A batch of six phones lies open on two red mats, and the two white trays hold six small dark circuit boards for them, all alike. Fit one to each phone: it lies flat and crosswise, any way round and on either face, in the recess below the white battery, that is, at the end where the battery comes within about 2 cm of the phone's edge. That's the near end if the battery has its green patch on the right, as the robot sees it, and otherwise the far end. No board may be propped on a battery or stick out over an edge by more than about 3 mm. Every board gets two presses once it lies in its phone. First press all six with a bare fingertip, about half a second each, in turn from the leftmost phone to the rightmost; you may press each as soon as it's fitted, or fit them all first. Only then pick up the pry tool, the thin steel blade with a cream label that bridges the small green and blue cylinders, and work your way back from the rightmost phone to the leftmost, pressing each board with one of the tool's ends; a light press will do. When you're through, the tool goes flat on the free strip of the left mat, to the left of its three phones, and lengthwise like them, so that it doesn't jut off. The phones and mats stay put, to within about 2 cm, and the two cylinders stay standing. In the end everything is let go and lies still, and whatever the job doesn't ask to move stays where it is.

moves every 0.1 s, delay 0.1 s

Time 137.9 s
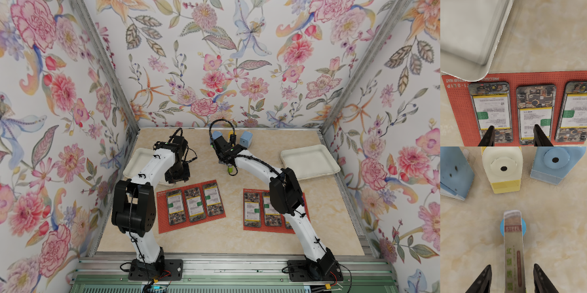C552 R514718395511578561598500483037 L457710356499600506597499522038

R502506506
R501504504
R500502503
R500502502
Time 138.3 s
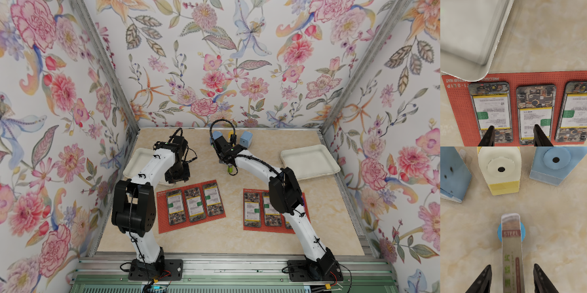C552 R515720396511578561598500482037 L457710356499600506597499522038

R500502502
R500502502
R500502501
R500502501
hold
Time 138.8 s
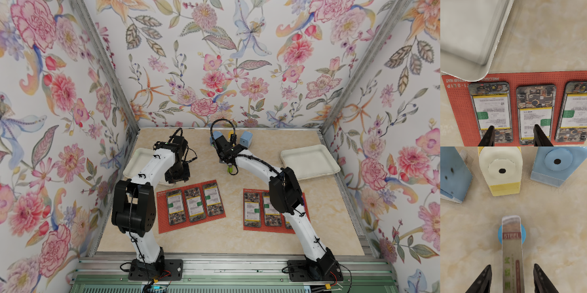C552 R515720396511578561599500483037 L457710356499600506597499522038

hold
hold
hold
hold
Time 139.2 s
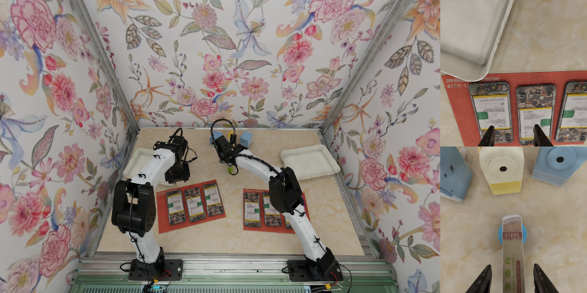C552 R515720396510579561599500484037 L457710356499600506597499522038

R500499500500500500472
R500499500500500500472
R500499500500500500485
R500499500500500500492
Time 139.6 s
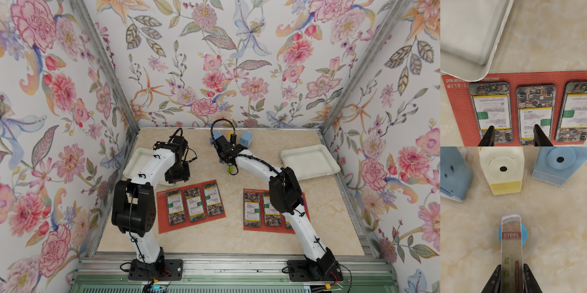C552 R515720396510579561599500484018 L457710356499600506597499522038

R500500500500500500492
R500500499500500500492
R500496499
R500491499
R500484499
R501480499
R502479497
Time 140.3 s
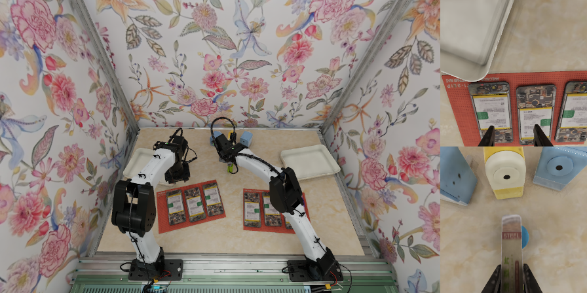C552 R514717397509578562599502484018 L457710356499600506597499522038

R504481495498500498490
R512488481494501498490
R521493468491503499490
R528494457490504500490
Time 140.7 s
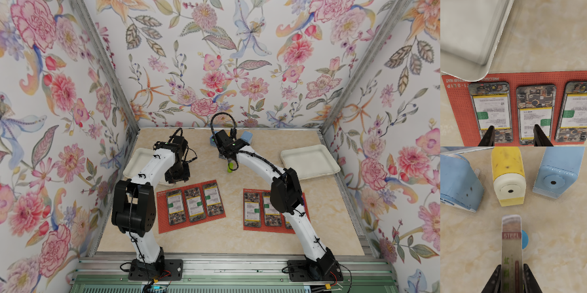C552 R515713397509579561599501484018 L457710356499600506597499522038

R529482454492505503490
R527471457495506507490
R518472471498505507490
R518478470497506506490
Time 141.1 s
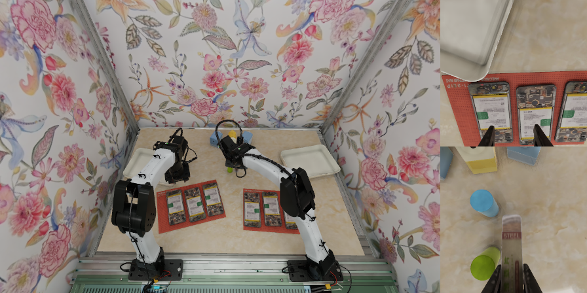C552 R523713383511585552598498481018 L457710356499600506597499522038

R521486466495506505490
R527490457492506505490
R522487467495505504490
R522483468495506505490
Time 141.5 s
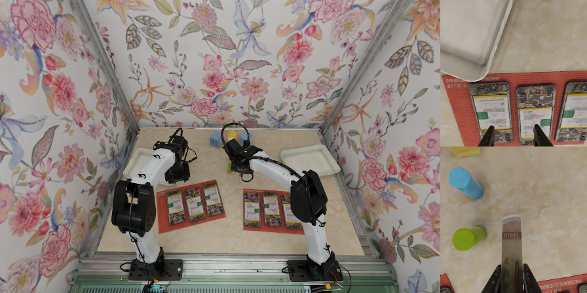C552 R528711374511588546598500478018 L457710356499600506597499522038

R523484464495506505490
R529488455492506504490
R524488464494505503490
R523488465494506504490
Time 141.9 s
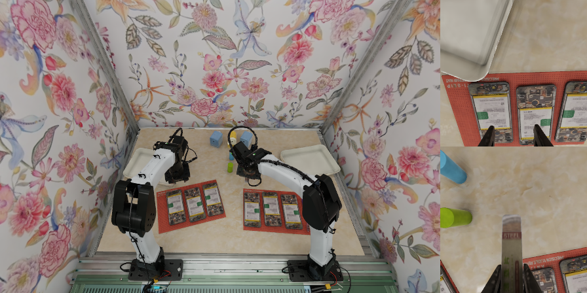C552 R534708365509591541597502474018 L457710356499600506597499522038

R525491462493506504490
R531493453491506503490
R525491462493505503490
R524490463493505503490
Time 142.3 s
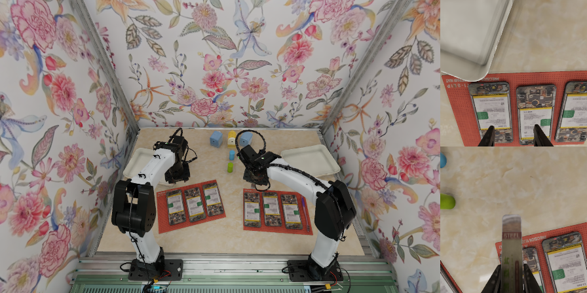C552 R540707356508593535595503470018 L457710356499600506597499522038

R525492460492506503490
R531495452490506503490
R526494461492505502490
R526493461492506502490
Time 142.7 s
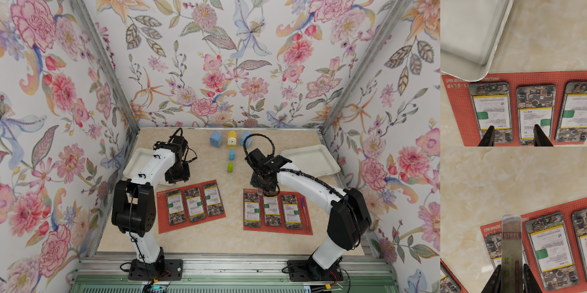C552 R546705347506595529594505467018 L457710356499600506597499522038

R526495458491506502490
R532497450489506502490
R526496459491505502490
R526495459491505502490
